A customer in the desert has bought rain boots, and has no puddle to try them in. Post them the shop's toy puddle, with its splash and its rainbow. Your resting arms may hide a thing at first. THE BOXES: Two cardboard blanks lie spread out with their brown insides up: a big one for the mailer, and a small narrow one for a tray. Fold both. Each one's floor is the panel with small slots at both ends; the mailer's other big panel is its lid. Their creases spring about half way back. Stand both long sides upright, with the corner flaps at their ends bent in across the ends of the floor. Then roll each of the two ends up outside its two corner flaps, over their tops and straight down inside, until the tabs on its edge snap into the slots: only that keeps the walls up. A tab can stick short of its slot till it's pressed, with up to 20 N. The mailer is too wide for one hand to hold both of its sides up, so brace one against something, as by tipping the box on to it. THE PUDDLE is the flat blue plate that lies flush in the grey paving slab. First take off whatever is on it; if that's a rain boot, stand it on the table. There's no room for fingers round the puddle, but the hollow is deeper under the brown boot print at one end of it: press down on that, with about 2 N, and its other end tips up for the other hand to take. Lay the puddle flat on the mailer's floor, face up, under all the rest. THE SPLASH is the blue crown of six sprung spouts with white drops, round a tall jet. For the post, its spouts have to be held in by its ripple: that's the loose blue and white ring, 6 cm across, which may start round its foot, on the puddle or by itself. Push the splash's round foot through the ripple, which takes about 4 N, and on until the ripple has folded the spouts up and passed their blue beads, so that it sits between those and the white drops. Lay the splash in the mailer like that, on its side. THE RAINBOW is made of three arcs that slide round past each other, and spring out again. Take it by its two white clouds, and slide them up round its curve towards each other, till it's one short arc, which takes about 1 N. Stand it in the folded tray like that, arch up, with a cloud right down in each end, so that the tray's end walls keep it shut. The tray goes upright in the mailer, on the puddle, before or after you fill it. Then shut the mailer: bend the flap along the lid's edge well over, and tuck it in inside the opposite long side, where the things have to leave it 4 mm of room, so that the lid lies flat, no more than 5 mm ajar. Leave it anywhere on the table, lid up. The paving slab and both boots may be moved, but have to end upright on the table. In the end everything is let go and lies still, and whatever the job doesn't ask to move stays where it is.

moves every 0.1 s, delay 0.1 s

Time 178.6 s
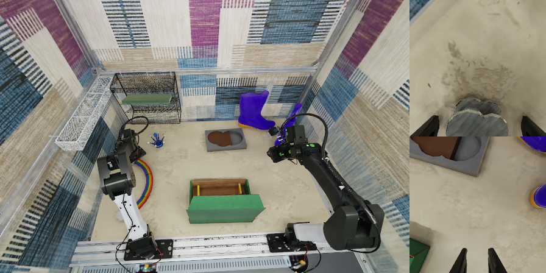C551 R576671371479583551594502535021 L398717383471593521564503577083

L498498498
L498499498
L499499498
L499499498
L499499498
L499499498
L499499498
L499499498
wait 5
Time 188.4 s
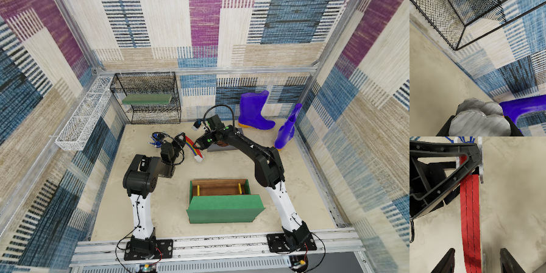C551 R482692396430570515553537577046 L469691409525507597549413494047

R487516506499502498500 L508544489488501506490
R489518505498503498500 L508544490487502507490
R494516501498502498500 L507544490487502507490
R497512499498502498500 L507544490487502507490
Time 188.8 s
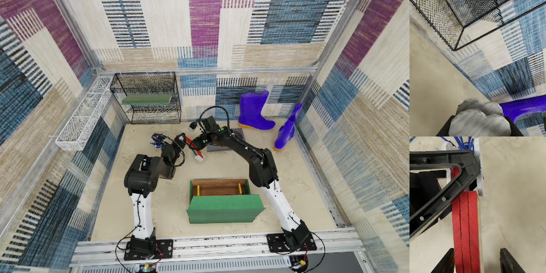C551 R478694398430570516554536576046 L469691409525506597549413493047

R499506499499501498460 L507544490487502507490
R500504500499501499460 L507544490487502507490
R501504501500501498476 L507543490487502507490
R503502501496503501483 L508538490490504507490
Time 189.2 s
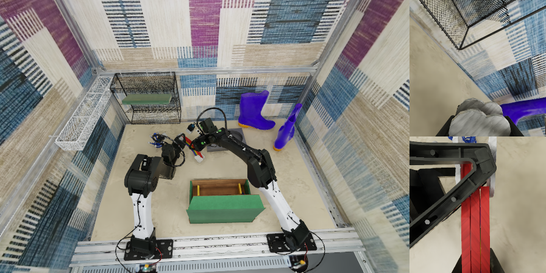C551 R476696397431571516553533578018 L468692409523509597549413496047

R502502501496503501483 L508538490490504507490
R502502501496503501483 L509538490490504507490
R503502501496503501490 L509526490490504507519
R503502501496503501490 L509514490490504507519
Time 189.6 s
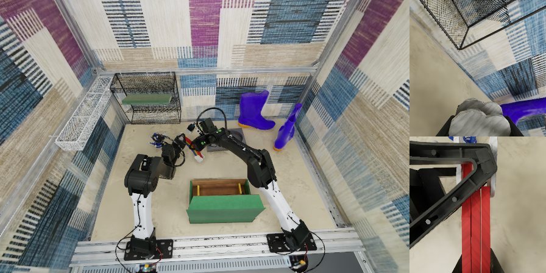C551 R476696397431571516553533578018 L469693409523509597549413497048

R503502501496504501490 L508515490490504507526
R501500503498502501490 L508505492494503504511
R501500503 L508503493496503502506
R501499503 L508500494498503501500
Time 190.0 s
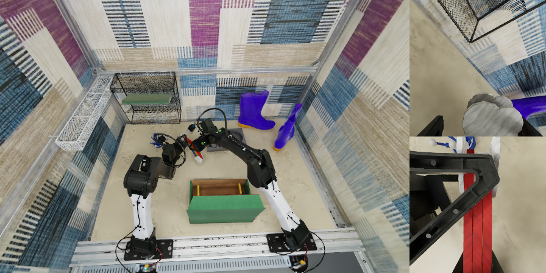C551 R477697397432572515555535576017 L469697408523517596553416502074

R501499503 L508499494498503501500
R501499503 L508499494498503501500
R501499503 L502491477498503500505
R501499503 L497483460498503500505
R500499503 L494466454499503500505
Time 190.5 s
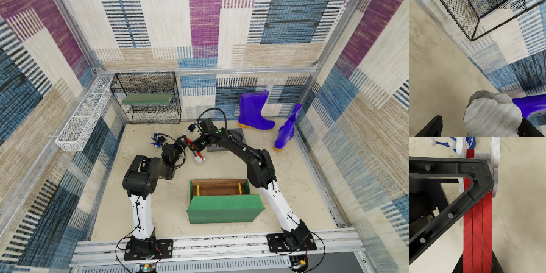C551 R477697397432572515555536576017 L468697404523520595554416504077

R501499504 L494449462
R502479501 L483443481505506507500
R503458498 L471449493505510516500
R510449480501497497490 L456477502504515526500
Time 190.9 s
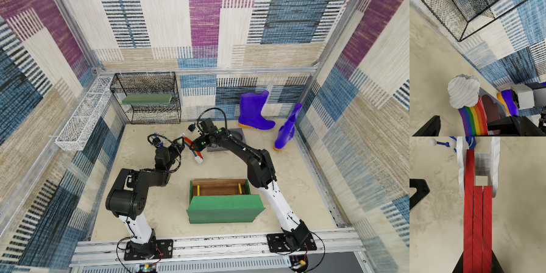C551 R477695397432572515555536575017 L464684393525519595558418501080

R517450461502494493490 L454496506504519533500
R526461443501490488490 L458504505505524537492
R527459435503487487490 L462506505505527539492
R526459434506484487490 L463504505506528540482
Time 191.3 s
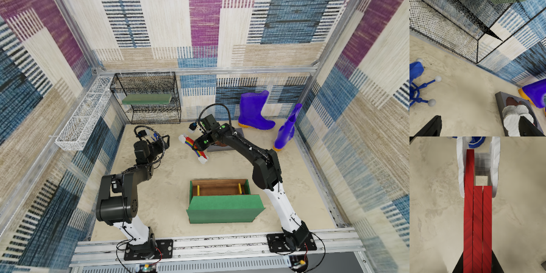C551 R483685385438578510553533578017 L441683396529527592582444491073

R529466434506483485490 L462501504506529540487
R534475435506483483490 L461500503506529540483
R537481436506482481490 L460502502506528539489
R542486435505480478490 L475514500504524531493
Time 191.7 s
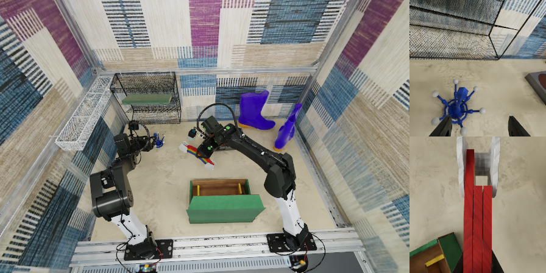C551 R489676365448585504543522587017 L423683399535536586593482469051

R545488436506479477490 L489526497502520523500
R550494438506476474490 L503524495500514513500
R556500439506475472490 L507511497501510506500
R558510449506473470490 L506496500503507502500
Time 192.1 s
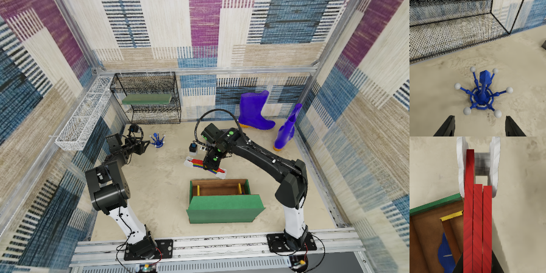C551 R497675348464593500529511595017 L417691398539545581591498458050

R561519458505472469490 L506490501504505500500
R547522475504478476490 L506490502503504499500
R533522487503485483490 L505490502503503499500
R520516493503491490490 L504490502502503499500
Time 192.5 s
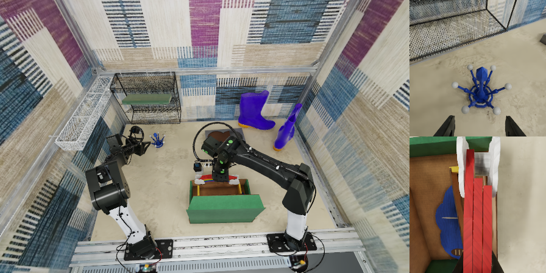C551 R509683336488599498508503600017 L418692397540545580589500455050

R512512494503493494490 L504490502502502498500
R508505494502495496490 L504490503502502498500
R508500495501496497490 L504489503503502498500
R508497495501497498490 L504489503503502498500
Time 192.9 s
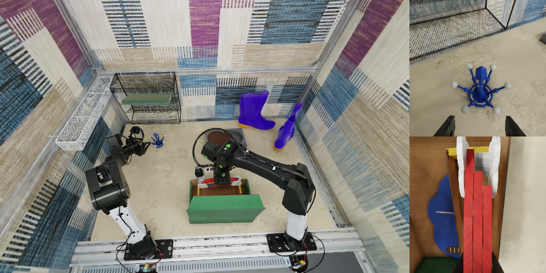C551 R511688336493600500503500600017 L418692397540545580589501455050

R509497495501497498490 L504489503503502498500
R509497494500498498490 L504489503503502498500
R510496494500498497490 L504489503503502498500
R510496493500498497490 L503490503502502498500
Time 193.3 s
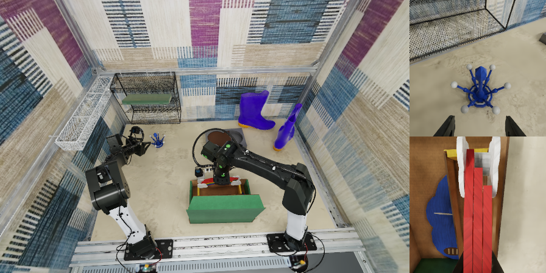C551 R511688336493600500502500600017 L418692397541545579589500454050

R510495493500498497490 L502490503
R510495493500498497490 L501492503
R510495493500498497490 L501496501
R509495493500498497490 L500497501
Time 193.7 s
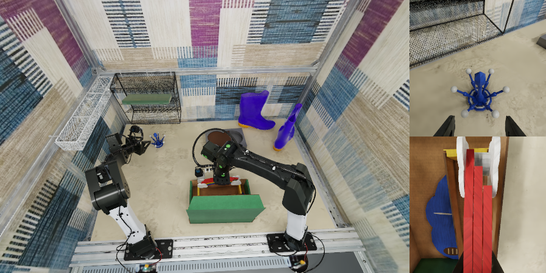C551 R511688336493600501502500600017 L418690398542544580588501453050

R509496493500498497490 L500497500
R509495493 L500497501
R509495493 L501498501
R509495493 L501498501
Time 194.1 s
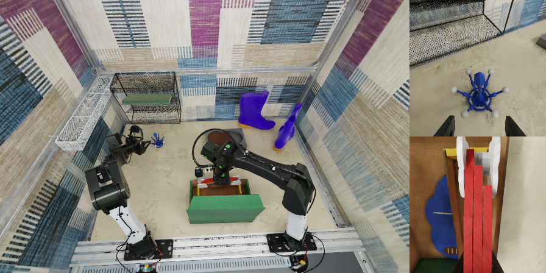C551 R511688336494600501502499600017 L419690398542543580588501453050

R509496493
R509496493 L500498500
R508496494 L500498500
R506496495 L500498500
R506497496
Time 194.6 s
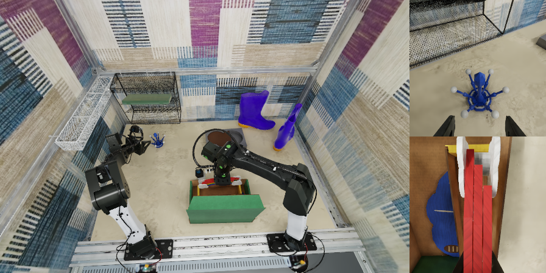C551 R512688335494600501502499600017 L419690398542543580588501453050

R505497496 L500498500
R504498497
R504498497
R503498497
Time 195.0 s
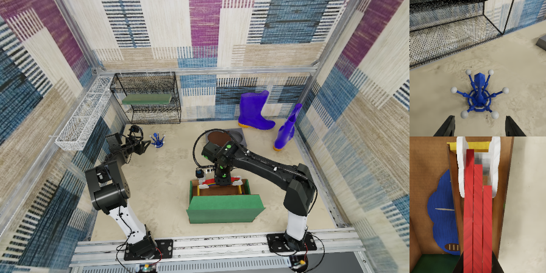C551 R512688335495600501501499600017 L419690398542543580588500453050

R503498497
R503498497
R503498497
R503498498
R503498498
R502499499
R502500499
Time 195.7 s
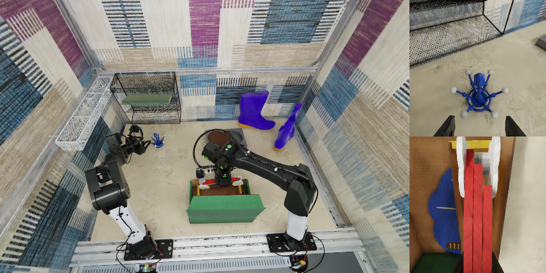C551 R513687335495600501501499600017 L419690398542543580588500453050

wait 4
R495484511500504505490 L513491499500496493505
R489468523500509509490 L527483499498492485505
R475466542500516516490 L536483496498489479510
R464476557499522521490 L538484495498486477507
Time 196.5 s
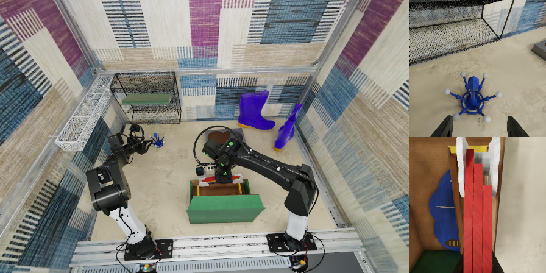C551 R511680338490599503504497600017 L424688397544541580589491456056

R460500560494524522490 L532489496498484476510
R457512560492524524490 L527491497497482475507
R452513561493523527490 L526489498498481474510
R449507564496523530490 L526487498499481474506
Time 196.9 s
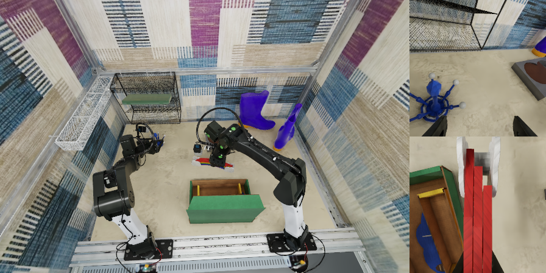C551 R502677359470595505529504596017 L440686395544535583588464469069

R446506567497522532490 L526485498500481474509
R446509568497521533490 L525485498500480474507
R447513569497519533490 L524485497500480474508
R448515569497517532490 L523485497500480474505
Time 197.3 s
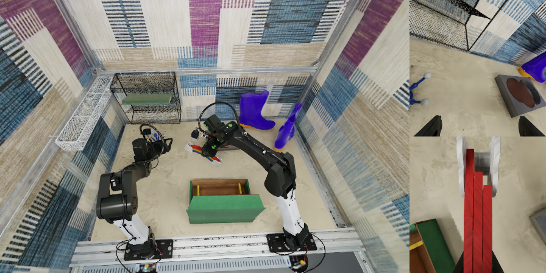C551 R491681377450586511547516587017 L452684394540528587579442483080

R449518568498515532490 L522485497500479474500
R451518566499513531490 L521486496500479473500
R463523549500510525490 L516498499500480476500
R473526534501506520490 L511511502500482479500
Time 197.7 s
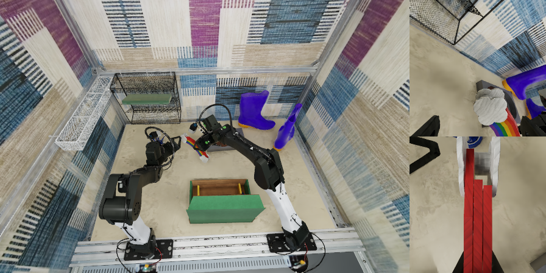C551 R481691394434573517554531578017 L465681392535522591564424494082

R480522519502503515490 L499521506501485486500
R482521512502501511490 L491532508500488492500
R485516510502501509490 L488524505500491496500
R489512510502500507490 L489511502502494498500
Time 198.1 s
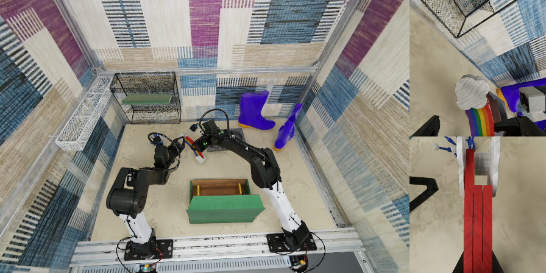C551 R478696397430568519554534576017 L467688395529521593555417502082

R490510508501500506490 L491502500503495499500
R492511507500500505490 L493503499502496500500
R493511506500500504490 L493506498501496501500
R493512505500500504490 L493508498500496501500
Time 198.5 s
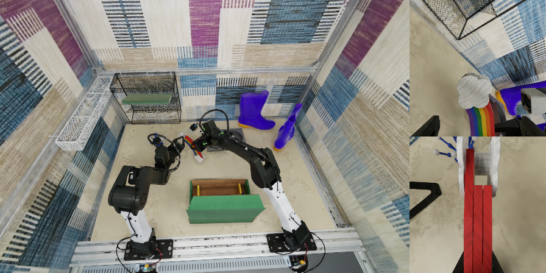C551 R478695398428567520554534577017 L467687396528518594554416500082

R493512505500499504490 L493508498500496501500
R493512505499500504490 L493508497500496501500
R493512505499500504490 L493508497500496501500
R493512505499499504490 L493508497500496501500
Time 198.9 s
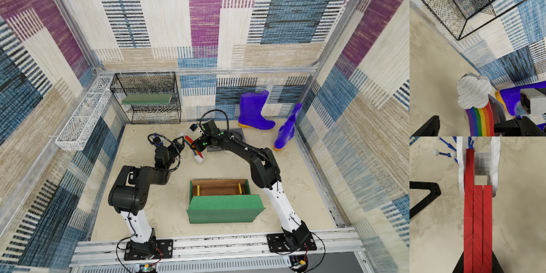C551 R478695398428567521554535577017 L467687396528518594554416500082

R493512505500499504490 L493508497500496501500
R493511505500499504490 L493508497500496501500
R493511505500499504490 L495508498500497501500
R493512505500499504490 L496506499
R493512505500499504490 L498504500
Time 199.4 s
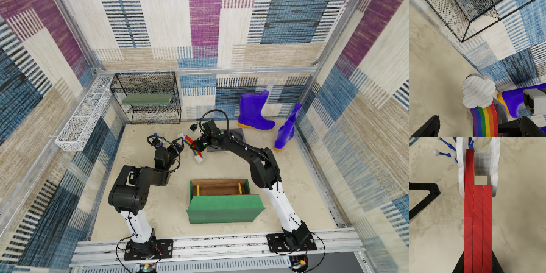C551 R478695398428567520554535577017 L465688395525518595555416501082

R493512505500499504490 L499502500
R493512505500499503490 L499502500
R493512505500500503490 L499503500
R495512505 L500503500
